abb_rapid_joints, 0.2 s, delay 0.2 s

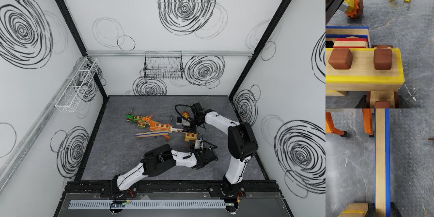R joints 20 109 77 -42 -25 -58, 355 -93 69, 8 49 -87, 99 -14 1, 16. L joints -75 136 93 -11 -54 -49, 272 -173 31, 87 -12 -48, -13 -99 1, 32. Camera -126 65 886, 64 -1 -77, 0 -100 1
T_ROB_R: MoveAbsJ [19.9,108.6,76.7,-42.1,-25.4,-57.7], vmax, fine, tool0;
T_ROB_R: g_MoveTo 15.7;
T_ROB_L: MoveAbsJ [-74.7,136.3,92.6,-10.6,-53.8,-49.2], vmax, fine, tool0;
T_ROB_L: g_MoveTo 32.2;

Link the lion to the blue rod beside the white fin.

T_ROB_R: MoveAbsJ [19.5,108.6,75.0,-40.2,-25.8,-58.4], vmax, fine, tool0;
T_ROB_R: g_MoveTo 0.8;
T_ROB_L: MoveAbsJ [-74.7,137.3,92.7,-10.9,-54.1,-49.1], vmax, fine, tool0;
T_ROB_L: g_MoveTo 18.7;
